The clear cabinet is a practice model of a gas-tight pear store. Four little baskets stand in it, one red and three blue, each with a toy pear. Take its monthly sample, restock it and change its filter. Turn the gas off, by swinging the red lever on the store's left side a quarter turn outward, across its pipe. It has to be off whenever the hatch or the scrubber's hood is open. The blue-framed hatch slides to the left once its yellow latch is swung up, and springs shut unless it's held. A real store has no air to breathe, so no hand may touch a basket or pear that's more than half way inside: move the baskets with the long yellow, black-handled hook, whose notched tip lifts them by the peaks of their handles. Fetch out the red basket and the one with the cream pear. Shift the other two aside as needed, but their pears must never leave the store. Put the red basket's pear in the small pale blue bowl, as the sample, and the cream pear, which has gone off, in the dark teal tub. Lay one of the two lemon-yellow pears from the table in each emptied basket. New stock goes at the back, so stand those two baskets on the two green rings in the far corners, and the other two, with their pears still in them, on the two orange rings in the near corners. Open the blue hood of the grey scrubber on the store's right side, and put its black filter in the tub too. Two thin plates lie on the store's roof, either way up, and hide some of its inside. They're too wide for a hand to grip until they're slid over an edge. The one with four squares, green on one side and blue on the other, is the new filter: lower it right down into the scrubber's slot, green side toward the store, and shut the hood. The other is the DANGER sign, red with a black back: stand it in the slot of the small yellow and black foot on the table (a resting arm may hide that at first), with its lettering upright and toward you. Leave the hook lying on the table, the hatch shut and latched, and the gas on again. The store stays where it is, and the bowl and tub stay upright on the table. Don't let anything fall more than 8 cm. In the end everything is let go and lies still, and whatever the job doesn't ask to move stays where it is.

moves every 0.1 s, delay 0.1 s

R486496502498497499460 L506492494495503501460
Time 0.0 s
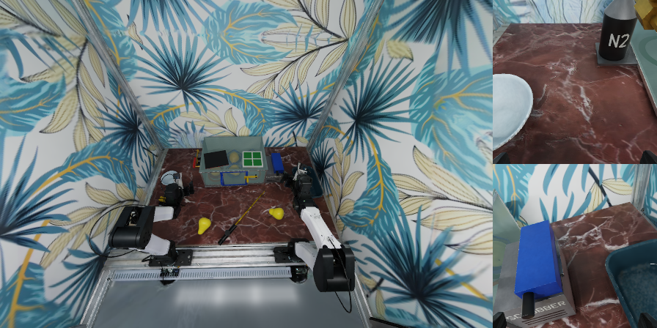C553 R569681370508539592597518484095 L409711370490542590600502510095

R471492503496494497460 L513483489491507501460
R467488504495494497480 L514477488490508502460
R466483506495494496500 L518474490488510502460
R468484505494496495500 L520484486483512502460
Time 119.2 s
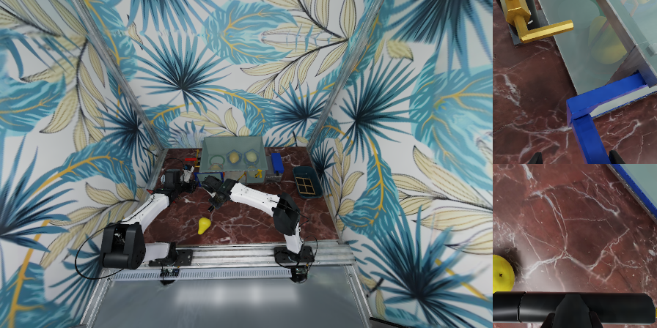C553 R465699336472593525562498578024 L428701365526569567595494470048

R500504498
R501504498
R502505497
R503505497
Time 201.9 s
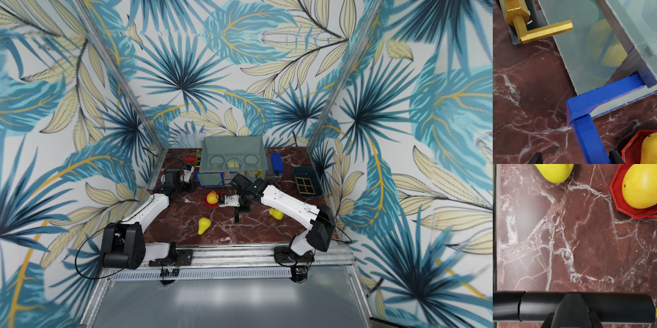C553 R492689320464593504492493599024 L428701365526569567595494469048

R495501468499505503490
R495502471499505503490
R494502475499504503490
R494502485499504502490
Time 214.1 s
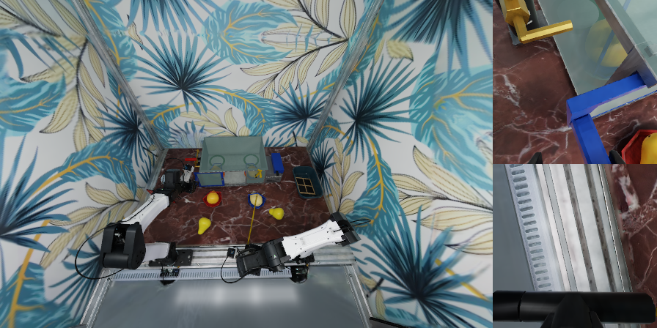C553 R503702268463593508520499598024 L428701365526569567595494469048

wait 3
R493500487501501501490
R485500477503502501490
R483500465503503502490
R481496460502504504490
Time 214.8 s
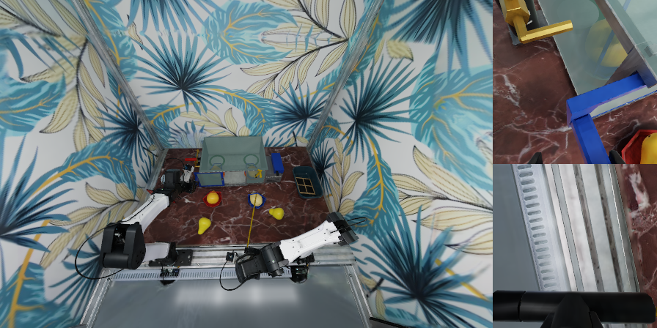C553 R503704263465593509518497598024 L428701365526569567595494469048

R485492473500506505490
R492491476500501504490
R499492476500494502490
R512494491500487500490
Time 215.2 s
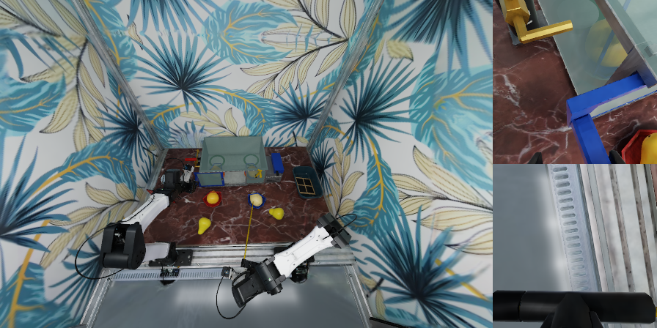C553 R500704252463593508516498599024 L428701365526569567595494469048

R524496506500482498490
R524497514500484498490
R529498522501481497490
R530500525501478496490
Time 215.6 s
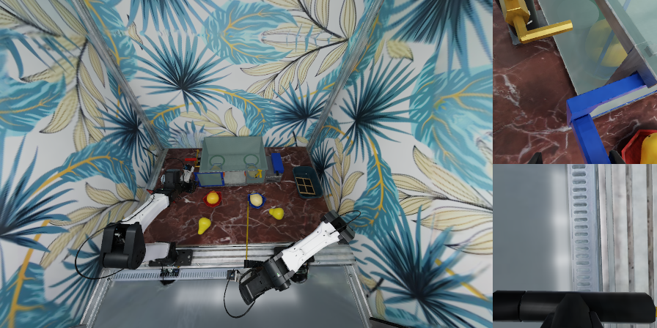C553 R505702253462592501501500600024 L428701365526569567595494469048

R527503522502481495490
R529501523501478496490
R528501524500474496490
R525502520500477496490
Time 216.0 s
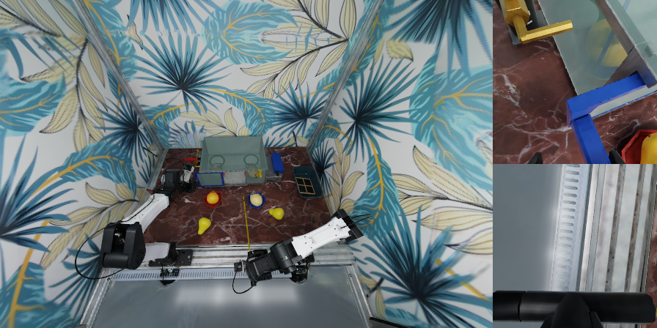C553 R511702262463593495486500599024 L428701365526569567595494469048

R526500521500475497490
R526500520499471497490
R524501519498475497490
R521498520497473498490
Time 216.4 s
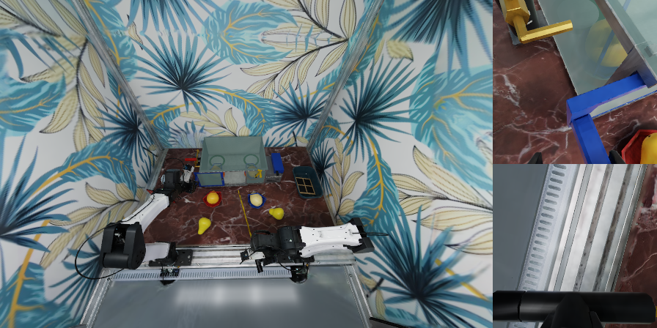C553 R517701274464593491472499596024 L428701365526569567595494469048

R517496519496470499490
R514492522495472500490
R510493523495472503490
R509496522495472504490
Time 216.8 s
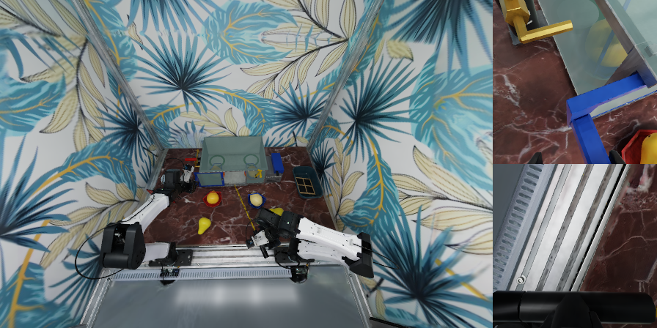C553 R522701286469594485458500591024 L428701365526569567595494469048

R510500524495473505490
R506498512495477505490
R503507507496482505490
R501517504495486504490
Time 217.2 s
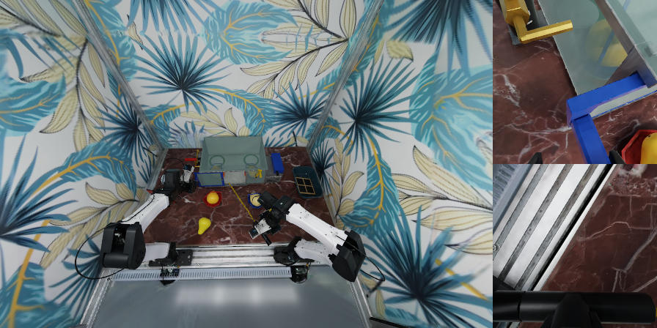C553 R524703297472594479443501582024 L428701365526569567595494469048

R501525507494490503490
R501532504494494502490
R499530499495496502490
R498525495496498503490
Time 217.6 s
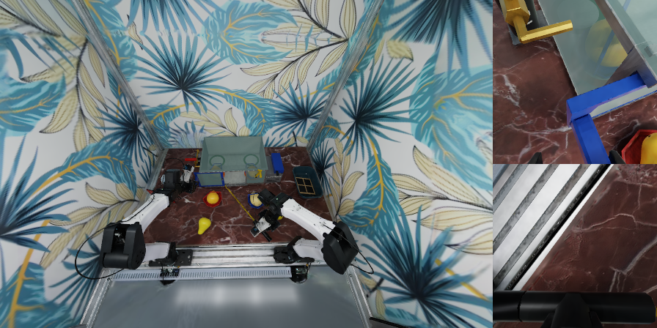C553 R525712302473593476436502577024 L428701365526569567595494469048

R497521495496499503490
R496517494496500504490
R496514492495500503490
R496511491495500503490
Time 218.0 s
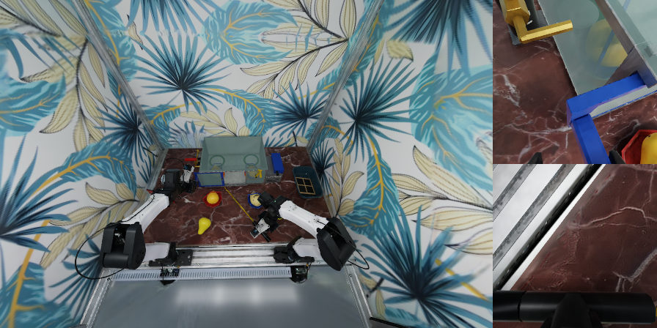C553 R525719303472593477435499576024 L428701365526569567595494469048

R497509490494500503490
R498507489494500503490
R498505488493500502490
R501504490494500500490
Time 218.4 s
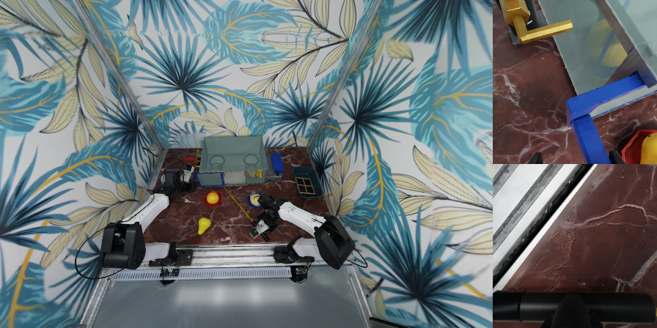C553 R524723303470593479435496576024 L428701365526569567595494469048

R503503493495501498490
R504503492495501498490
R505503491495501497490
R505503491495501497490
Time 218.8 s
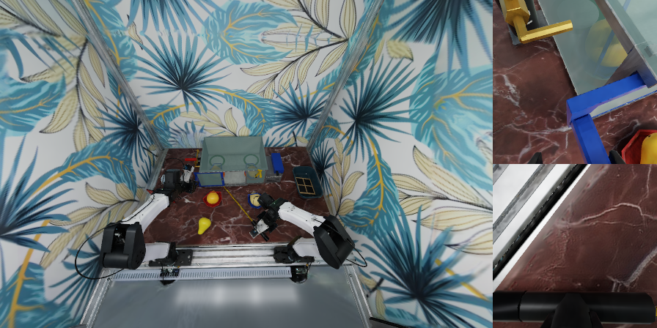C553 R524723304470593481436495576024 L428701365526569567595494469048

R506503490494501497490
R506503490494500497490
R506503490494500497490
R505503490494501497490
R506503490494501497490
R505503490494501497490
R506503489494501497490
R506503490494501497490
R505503490494500497490
R506503489494501497490
R505503490494501497490
R505503490494501497490
R506503490494501497490
R506503490494500497490
R506503490494500497490
R505503490494501497490
R505503490494501497490
R505503490494500497490
R506503490494500497490
R506503490494501497490
R505503489494501497490
R505503489494500497490
R506503490494500497490
R506503490494500497490
R505503489494500497490
R505503489494500497490
R505503490494500497490
R505502490494500497490
R506503489494500497490
R505503489494500497490
R505503489494500497490
R505503490494501497490
R505502490494500497490
R505503489494500497490
R506503489494500497490
R505503490494500497490
R505503490494500497490
R505502490494500497532
R505502490495500497532
R506503489494500497526
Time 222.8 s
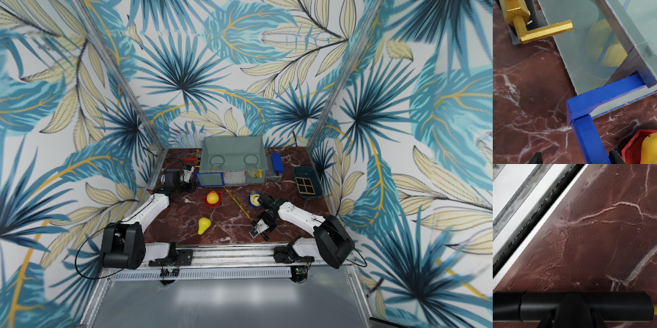C553 R524723305469593481436495576041 L428701365526569567595494469048

R506503489494500497500
R506502489494500497500
R506502488494500497500
R506503488494500497500
R506502489494500497500
R506502488494500497500
R510479490494499498500
R513455492494498500500
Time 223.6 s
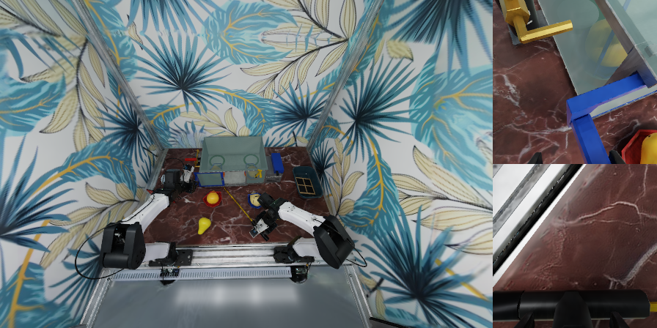C553 R524723305469593481436494576054 L428701365526569567595494469048

R513440496495504502500
R513439495494509503500
R510463488491515503500
R505483488490519504500
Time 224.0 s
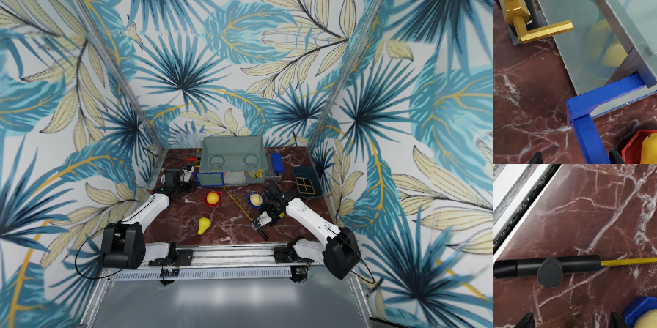C553 R525706311463592490441485579054 L428701365526569567595494469048

R499491490491523506500
R496491495492526507500
R496490500495528507500
R497489504496529507500
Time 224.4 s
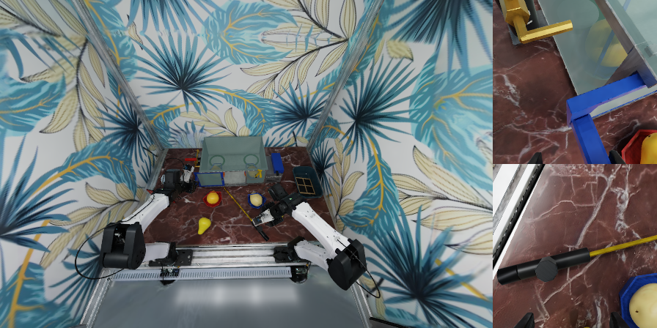C553 R526701312456590499459481589054 L428701365526569567595494469048

R497490506497529507500
R497492507498529507500
R496494508498529508500
R496495508498529509500
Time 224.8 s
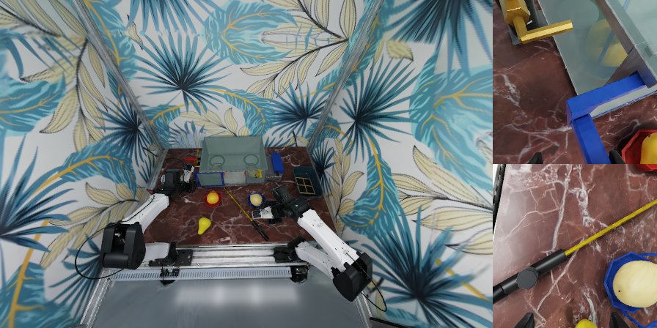C553 R525696316450585515487475596054 L428701365526569567595494469048

R495496510498529509500
R495497512498530510500
R495498512498530511500
R496498513499530511500
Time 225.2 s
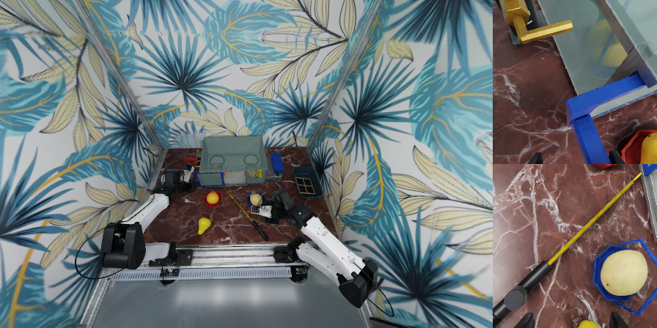C553 R523694318448580530514473595054 L428701365526569567595494469048

R496497514500530512500
R496496515500531512500
R497497515500531512500
R498497515500531513500
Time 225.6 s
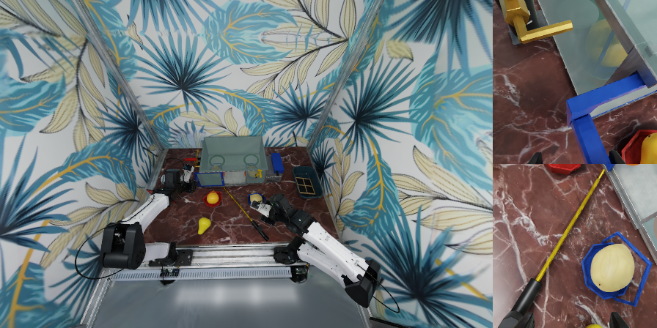C553 R521693321450574545540474588054 L428701365526569567595494469048

R498500516500532512500
R499503516499533511500
R498503516500533510500
R500504516500533510500
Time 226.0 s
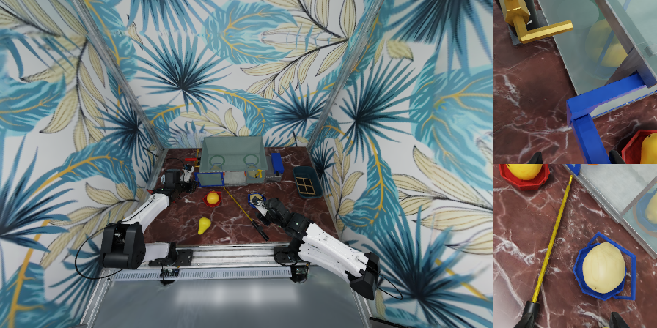C553 R520693324456569558563479574054 L428701365526569567595494469048

R501503516501533510500
R502501516503533511500
R499496516504533513500
R497492516505532514500
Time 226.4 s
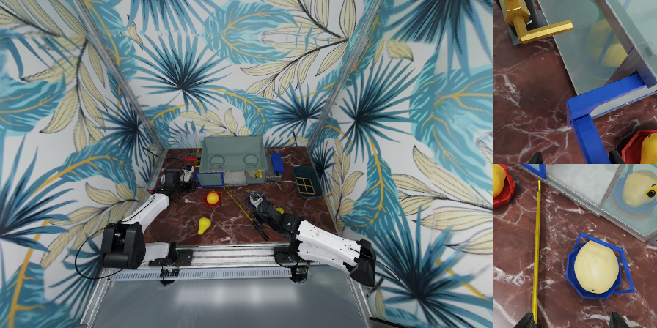C553 R518694327469567568582484554054 L428701365526569567595494469048

R497492516506532515500
R495491517507532516500
R495496516508532516500
R496502515507531515500
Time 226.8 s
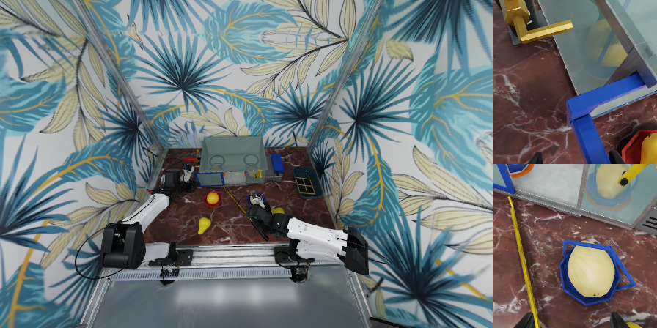C553 R517696331483563576595490530054 L428701365526569567595494469048

R499508513507531512500
R502509512506531510500
R503511511507529508500
R507511508506526505500
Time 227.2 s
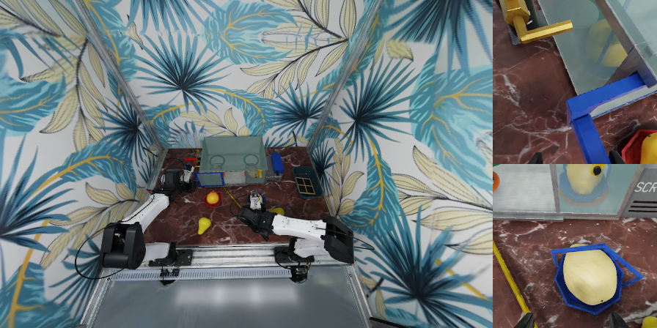C553 R515702334499560580600498503054 L428701365526569567595494469048

R509509505506521502500
R509506503505517501500
R508504502505514500500
R507503500503509499500
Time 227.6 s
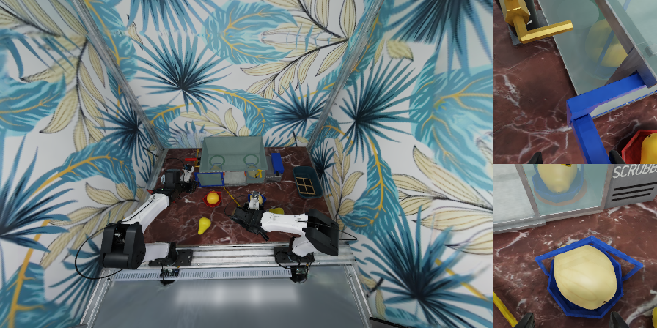C553 R516706336512558580599502483054 L428701365526569567595494469048

R507503498501505498500
R507503496499503497500
R506505495497501497500
R506506495497501497500
